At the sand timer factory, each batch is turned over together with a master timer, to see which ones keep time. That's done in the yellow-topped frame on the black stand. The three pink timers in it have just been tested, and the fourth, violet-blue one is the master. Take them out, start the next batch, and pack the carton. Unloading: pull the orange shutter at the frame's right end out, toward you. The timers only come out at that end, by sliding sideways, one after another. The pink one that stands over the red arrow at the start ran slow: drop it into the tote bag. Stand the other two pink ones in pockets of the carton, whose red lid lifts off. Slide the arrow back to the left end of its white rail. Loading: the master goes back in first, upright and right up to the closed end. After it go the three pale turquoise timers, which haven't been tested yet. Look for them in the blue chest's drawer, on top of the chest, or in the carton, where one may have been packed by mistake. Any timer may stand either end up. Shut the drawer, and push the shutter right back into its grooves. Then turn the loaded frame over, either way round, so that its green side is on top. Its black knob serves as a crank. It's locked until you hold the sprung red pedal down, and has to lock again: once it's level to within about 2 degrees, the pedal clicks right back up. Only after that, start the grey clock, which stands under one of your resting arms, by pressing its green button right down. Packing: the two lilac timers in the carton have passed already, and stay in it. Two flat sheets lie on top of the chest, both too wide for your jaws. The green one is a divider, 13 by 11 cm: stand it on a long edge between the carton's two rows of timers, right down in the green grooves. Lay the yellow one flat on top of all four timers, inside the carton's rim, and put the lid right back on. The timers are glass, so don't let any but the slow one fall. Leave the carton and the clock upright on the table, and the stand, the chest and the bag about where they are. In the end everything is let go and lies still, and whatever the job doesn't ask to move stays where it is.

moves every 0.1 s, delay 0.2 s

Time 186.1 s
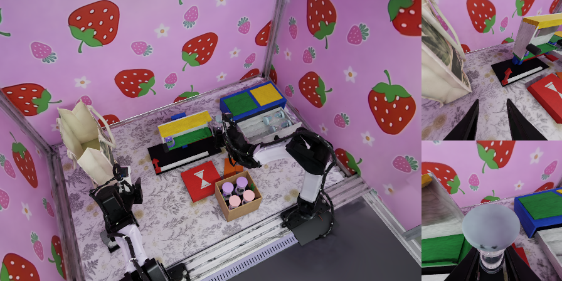C556 R506737427460529587591520535035 L428732364500542591600500500045

R482469499505499512490
R481469499505499512490
R484472499505499511490
R489479499504499509490
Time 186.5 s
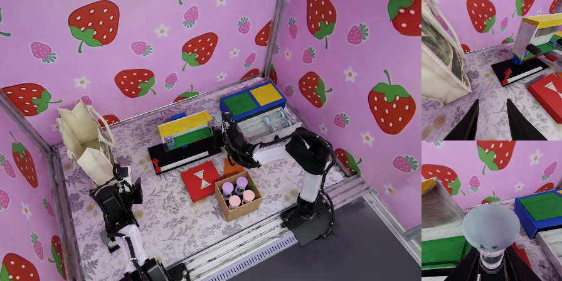C556 R505735427460527588591522534035 L428732364500542591600500500045

R489483498503498508490
R491489497502497505490
hold
R504506501
